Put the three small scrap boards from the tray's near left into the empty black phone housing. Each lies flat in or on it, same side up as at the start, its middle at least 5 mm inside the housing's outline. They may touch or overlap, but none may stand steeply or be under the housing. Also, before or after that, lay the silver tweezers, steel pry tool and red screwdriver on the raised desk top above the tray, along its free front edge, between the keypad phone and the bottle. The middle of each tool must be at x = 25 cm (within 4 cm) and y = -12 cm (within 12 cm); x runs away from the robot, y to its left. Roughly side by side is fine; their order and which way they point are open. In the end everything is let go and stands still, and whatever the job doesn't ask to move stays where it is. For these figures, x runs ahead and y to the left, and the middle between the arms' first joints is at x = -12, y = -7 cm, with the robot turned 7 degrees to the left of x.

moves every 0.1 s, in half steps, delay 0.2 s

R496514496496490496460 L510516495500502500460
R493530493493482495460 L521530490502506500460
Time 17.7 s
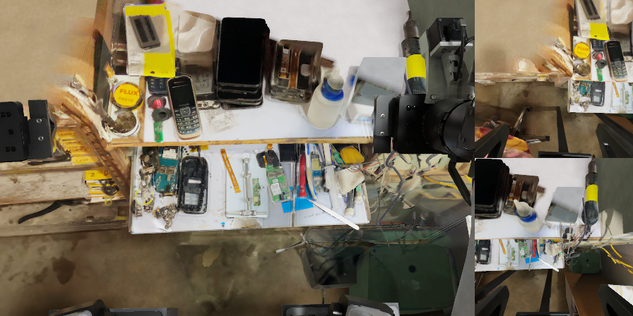C572 R558630307500589545600500501092 L429629304497589546600501505092

R482566484485458487460 L548566478506514499460
R476590478480436482475 L568582470514520499477
R467604473478418476484 L583596464520522498487
R463604471480406476500 L586600472524522498500
R463604471482400474500 L587604480526522498500
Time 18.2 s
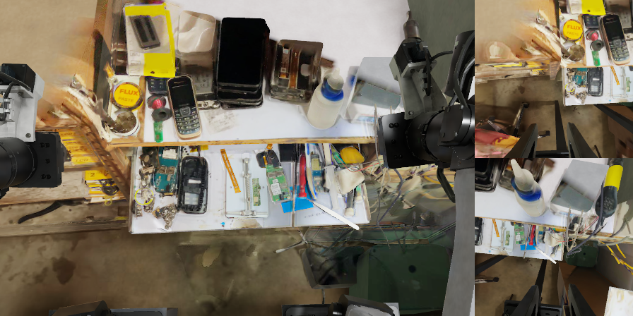C572 R556647303496596529597497525029 L440648296504591542600499493031

R467608471482400474500 L585606484526520498500
R472612476483406473500 L580604495526514496500
R476616482486416475500 L575602505526510494500
R482624498490440483500 L562602520524500494500
R487632511495460488500 L557602533524494494500
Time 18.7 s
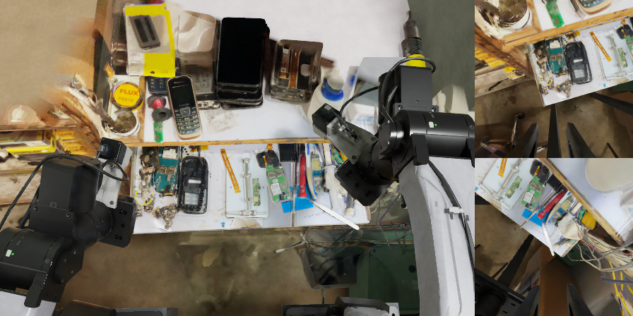C572 R548671295497600508565496576028 L458676286514589543596499472031

R492628521501478492500 L546590542523488492500
R492620527508488495500 L540582546521488492500
R495594529510494497500 L526562546521486490500
R496574526510496499500 L522542542523490490500
R498546522510496499500 L518516541523492490500
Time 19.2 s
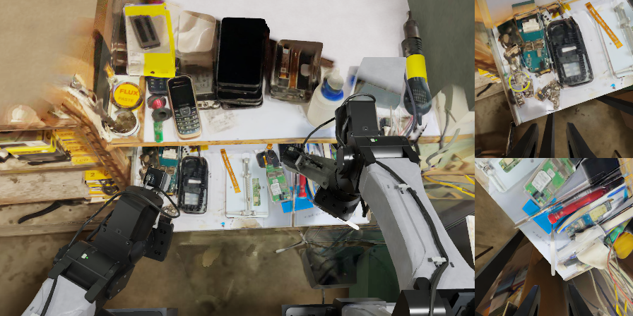C572 R545698295500600503552498585028 L465701285512589543596501471031

R497528514506496499500 L517500537519494490500
R499514508 L513490529515496493500
R498508500 L508490521512496495500
R499506494 L503494512508496497500
R499506490 L501496508506496497500
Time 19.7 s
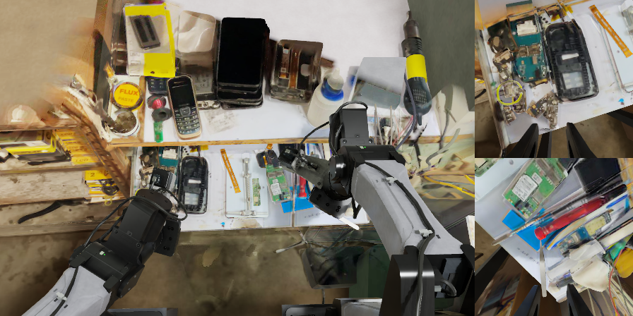C572 R545703299500600509552493585028 L467704289515585550596499473031

R499506488494498499500 L501498506506496499500
R499506486494498499500 L501498506
R499504488494498499500 L501496506
R499504490 L500496504
R501502490
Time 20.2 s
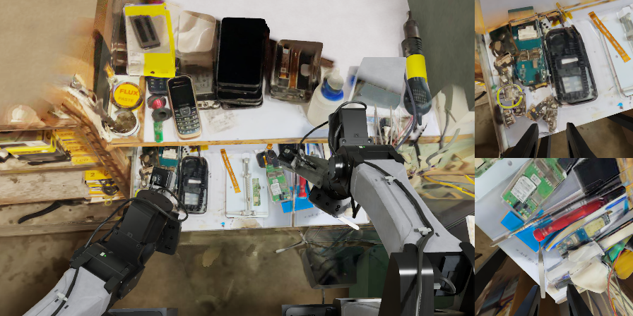C572 R545704299500600508551493586028 L468704290515584552597499474031

R501502492
R501500492
R501500492
R499500492
R499500492
R499500494
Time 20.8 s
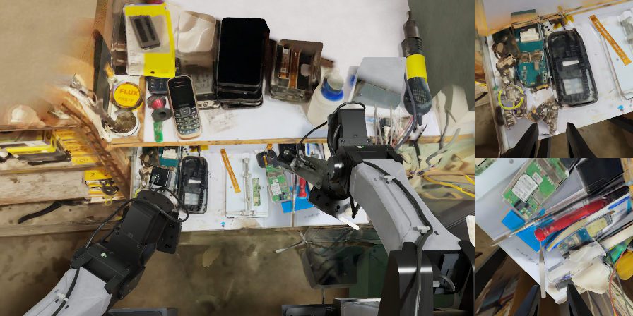C572 R545704298500600508551493586028 L467704290514584553597499475031

R500500496
hold
hold
hold
hold
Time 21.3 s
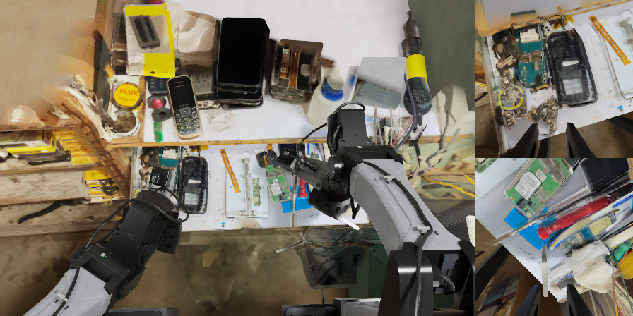C572 R545704298500600506551495586028 L468704290514584553597499475031

hold
R500512500 L500514496
R500526498 L501524494
R500546500 L503544492
R499560512506500499500 L504556496
R498550524510500501500 L504548502
R499536532514500501500 L507528513506498495500
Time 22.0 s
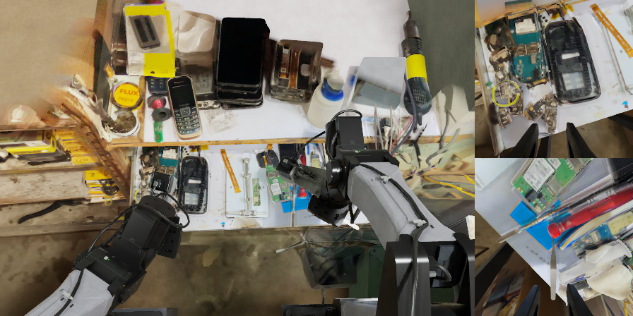C572 R545709293500600501550499586028 L467709288514585551597500474031

R499516538518500500500 L512502523509498493500
R499506536516500501500 L512494521509498493500
R499502530512500501500 L505496514506498495500
R498500526510500501500 L501500506
R500500524510500501500 L498504502
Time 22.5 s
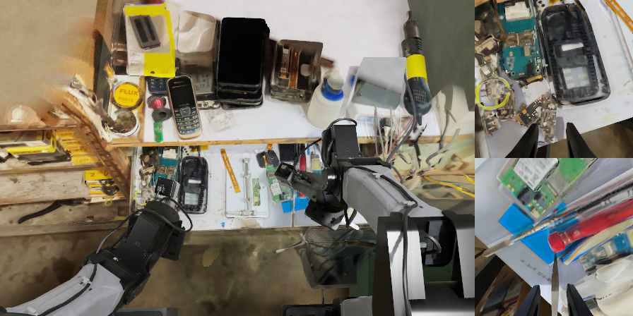C572 R545715294500600502550498586028 L468714288515584552597499474031

R500500524510500501500 L496506500
R501508514504500500500 L493512495494498503500
R502516502498500500500 L493518491492500505500
R501520492492500499500 L491520487490500505500
R501520488490500499500 L491520487490500505500
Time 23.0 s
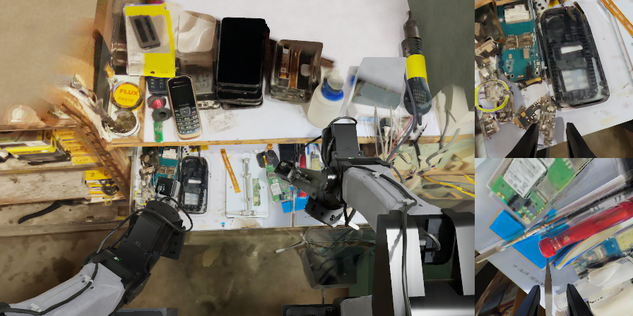C572 R545716296500600505550496586028 L468714288515584552597499474031

R501514490492500499500 L493514491492500503500
R501510494 L495512492494500503500
L498506496
L498504496
hold
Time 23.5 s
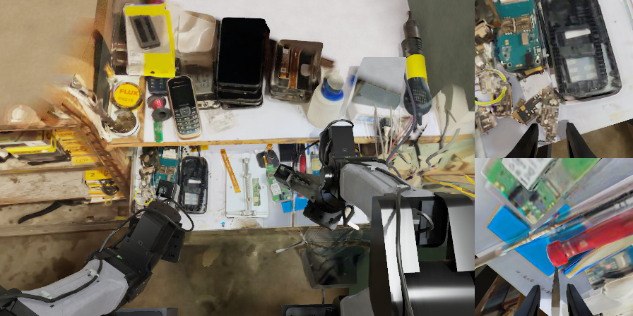C572 R545719293500600499550500586028 L467717286512587548597501474031

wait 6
R500502498498500500495 L498502498498500500495
R500502498498500500495 L498502498498500500495
R500502498498500500490 L500502498498500500490
R500502496498500500490 L500502498498500500490
R499502494496500502490 L502502498498500500490
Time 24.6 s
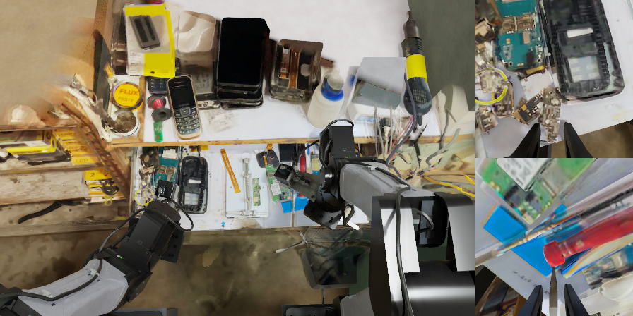C572 R545719294501600500550499586021 L467718286512587548597501475023

R499502492496500502492 L502502498498502500491
R497502492496500502493 L502502498498500500491
R495502490496500502495 L500502498498500500495
R495502490496500502495 L500500498498500500495
R497502490494502503495 L500500498500500500495
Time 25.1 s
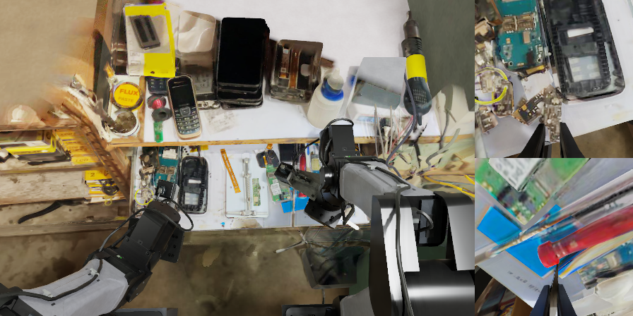C572 R546719295502600501550498586009 L466718286512587548597501475017

R497502488494502503505 L500500498500500500505
R495496494498502502500 L502496502
R496490498500502504500 L505490506504500498500
R496484496504500504500 L505484506508500495500
R495478494506500503500 L504478504511500493500
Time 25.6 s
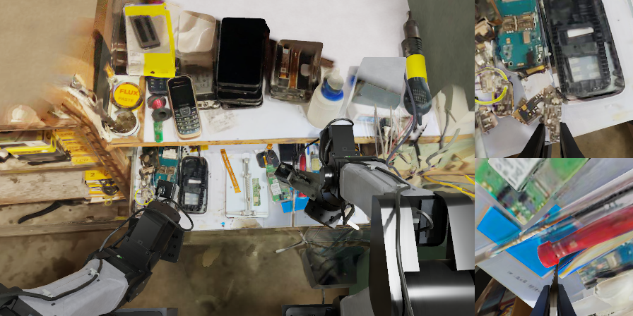C572 R546719295502600501550498586008 L466718286512587548597501475017

R495454490508500503500 L506460503517500488500
R495428488508500503500 L508446503519498486500
R486388497504490504500 L528442518511490491500
R476364498494478503500 L545450526500484498500
R457342516490456501500 L565466546492474505500
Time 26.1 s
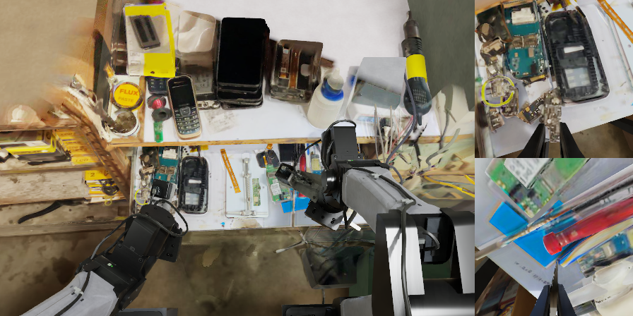C572 R546714294502600504550495587008 L468711288517582555597497475017

R446332521488438501500 L574472567493464507500
R435334518486428499500 L558494561494464505500
R431340512484426497500 L541508550498466504500
R415376514482440498500 L515516529502476504500
R403406517480454496500 L503516516506484503500
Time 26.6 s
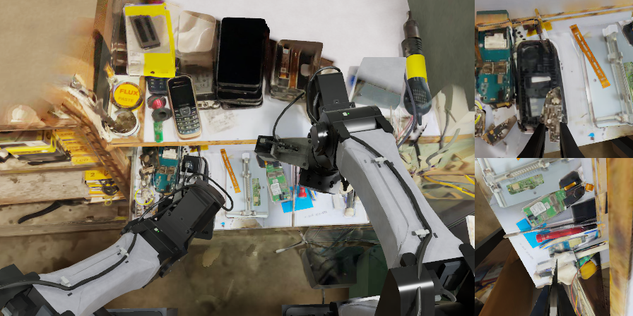C572 R535685307501600508520492598008 L482709296510586549599497487017

R401442533482474498500 L503500516510490501500
R404460553486488499500 L508488519512494499500
R432486569492500501500 L508486519512496499500
R457502576496506502500 L508484519512498499500
R481520552498508502500 L508484519512498499500
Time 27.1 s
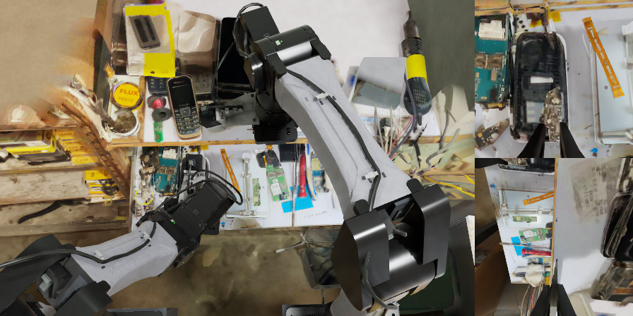C572 R512673324501600504492496600008 L482713296504588547600499495017

R491528531498506502500 L508484519512498499500
R499520512500506504500 L505494514510498501500
R499514510505506506500 L503502508504500502500
R501506506502506504500 L498510502
R500496504502506504500 L496512498498500504500
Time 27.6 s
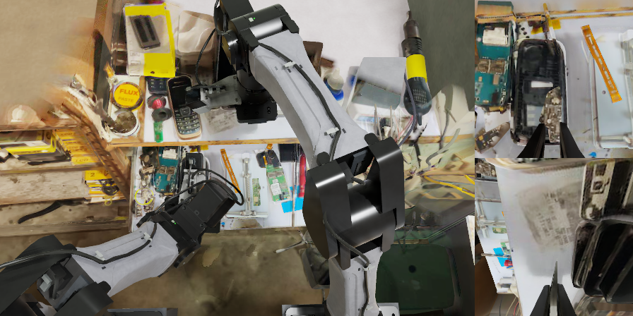C572 R509681330502600502492498600008 L483712298503587550600499495017

R501488506505506506500 L496508498
R501488506503506506500 L496506498
R500488504502506504500
R502488502502506504500
R502488502502504504500
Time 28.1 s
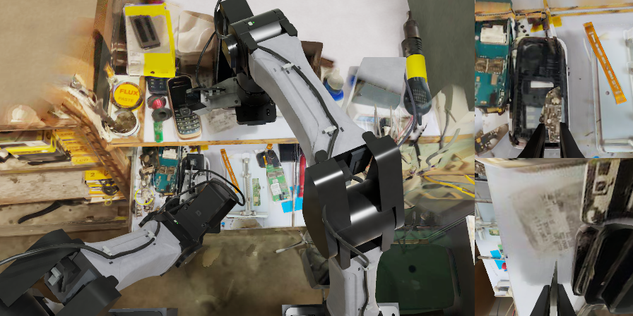C572 R509682331502600502492498600008 L482714297502587549600501495017

R500488502
R498500500498502502500
R496512498496502500500
R496516496494500501500
R496520496494500501500
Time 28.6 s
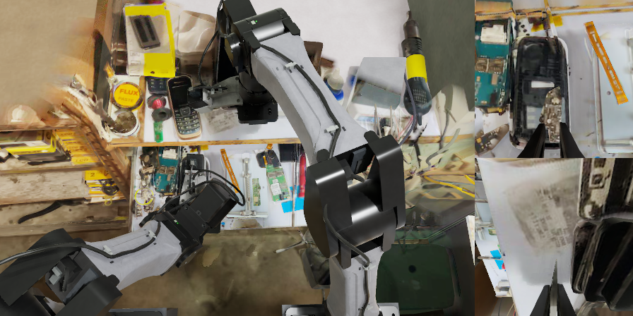C572 R510682331501600502495498600008 L482714297501587549600501495017

R496518498494500501500
R498516498
R498514498
R498512498
R498512498
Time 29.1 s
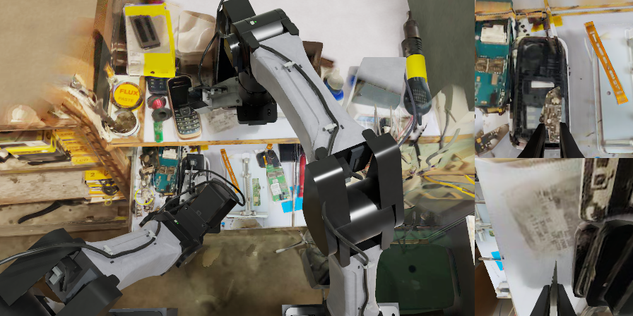C572 R509683331501600501495499600008 L482714297501587549600501495016

R498512498
R498510498
R498506498
hold
hold
hold
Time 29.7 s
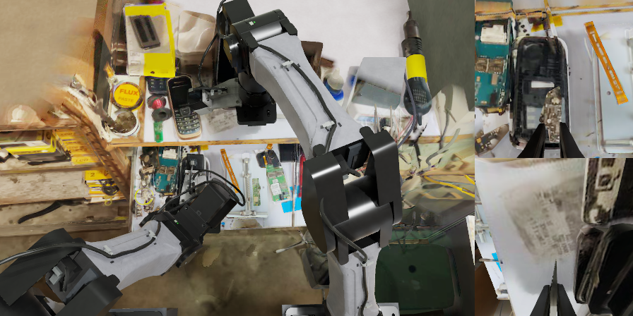C572 R509684331501600499495501600008 L482714297501587549600501495016

R500500500500498500514 L500500500500500500514
R500500500500498500508 L500500500500500500512
L500500500500500500507
hold
hold
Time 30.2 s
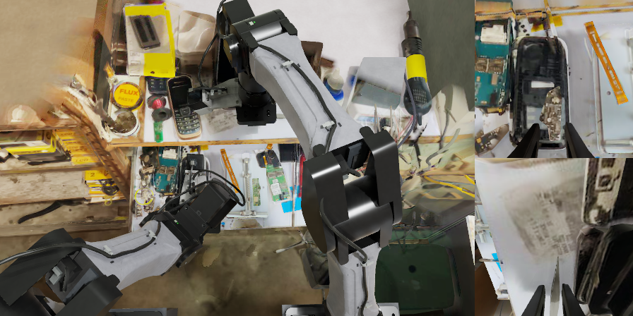C572 R509684331501600499495501600017 L482714297501587549600501495028

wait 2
R500488500504500500500 L500490500
R500476500506500501500 L502482502
R503448494515504507500 L496464500500510500500
R507420487521508512500 L490444499502520500500
R526408455522526524500 L476444498502548500500
R540400430523544534500 L461460492500570502500
R557418400518564543500 L444492477495592509500
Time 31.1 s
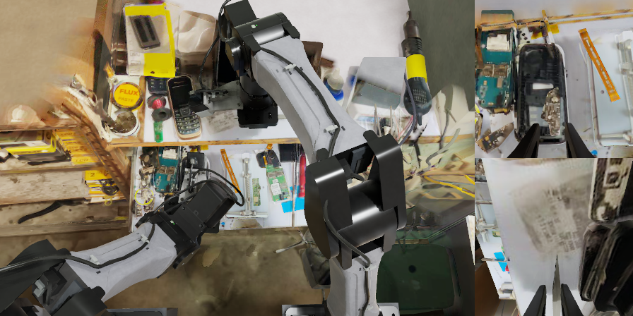C572 R510683328499600501496499600017 L482709299504585552600501490028

R560436388514576547500 L453506468495610509500
R562448390512582547500 L469502471498622504500
R563446398512586545500 L479498470502630500500
R573428423515590535500 L493508467504620496500
R585416440515592527500 L503516466503608492500
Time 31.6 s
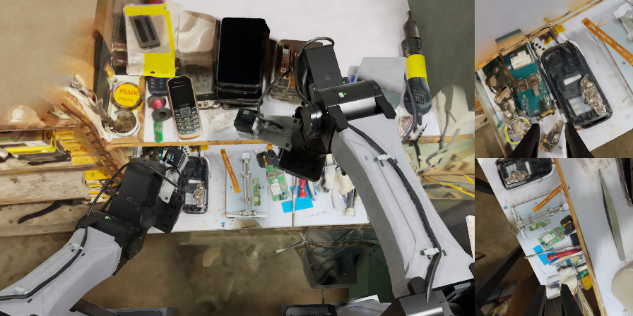C572 R525672305481598510538498593017 L467706300520587545586507449028

R598408449512594517500 L520526474503582490500
R609410440503596512500 L525530484505558486500
R611404438503596508500 L527518491507536485500
R615394439505596506500 L522508502509522485500
R611400438504592504500 L520496502507514485500
